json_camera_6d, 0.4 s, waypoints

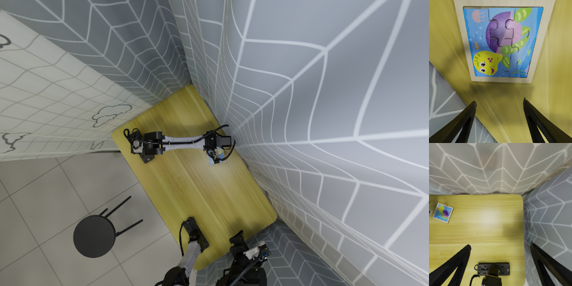R 141 425 750, 40 -21 89, 53 84 -4, 92. L -10 2 1036, 4 4 100, -97 25 2, 73. Camera 1078, 0 -4 -100
{"right": {"position": [0.141, 0.425, 0.750], "rotation": [0.743, -0.493, -0.453, 0.534, 0.844, -0.043], "gripper": 0.092}, "left": {"position": [-0.010, 0.002, 1.036], "rotation": [0.248, 0.968, -0.048, -0.968, 0.249, 0.024], "gripper": 0.073}}

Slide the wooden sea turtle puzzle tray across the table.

{"right": {"position": [0.141, 0.425, 0.750], "rotation": [0.743, -0.493, -0.453, 0.534, 0.844, -0.043], "gripper": 0.092}, "left": {"position": [-0.014, 0.006, 1.072], "rotation": [0.237, 0.971, -0.037, -0.971, 0.236, -0.024], "gripper": 0.072}}
